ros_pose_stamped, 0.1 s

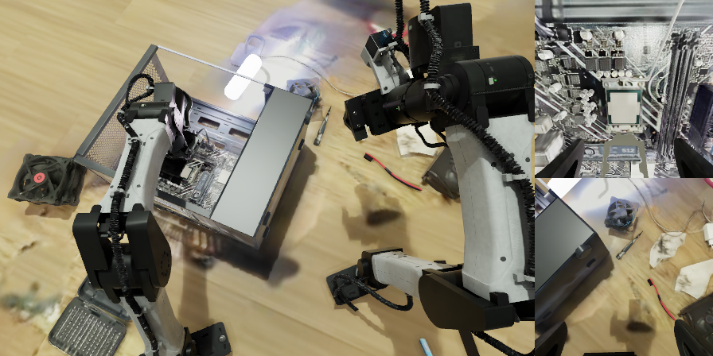R 272 -276 320, 47 -1 -89, -1 -100 1, 94. L 410 99 87, 7 5 -100, 72 -69 2, 80. Camera 57 10 803, 32 -12 -94, -36 -93 0
right_pose: {position: {x: 0.2723, y: -0.2764, z: 0.3196}, orientation: {x: 0.971, y: -0.002, z: 0.240, w: 0.005}}
right_gripper: {position: 0.0940}
left_pose: {position: {x: 0.4101, y: 0.0985, z: 0.0873}, orientation: {x: -0.918, y: -0.394, z: -0.042, w: 0.009}}
left_gripper: {position: 0.0796}

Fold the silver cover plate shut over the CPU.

right_pose: {position: {x: 0.2723, y: -0.2763, z: 0.3197}, orientation: {x: 0.971, y: -0.002, z: 0.240, w: 0.005}}
left_pose: {position: {x: 0.4081, y: 0.1005, z: 0.0864}, orientation: {x: -0.918, y: -0.394, z: -0.040, w: 0.012}}
left_gripper: {position: 0.0804}
